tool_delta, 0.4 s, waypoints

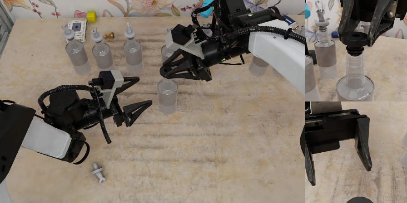R 16 527 413, -89 45 -7, -12 -8 99, 27. L -53 573 382, 91 0 42, 42 0 -91, 74. Camera 705, -4 85 52, 100 4 0

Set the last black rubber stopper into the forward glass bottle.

R507499494501502504479 L500500500500500500501
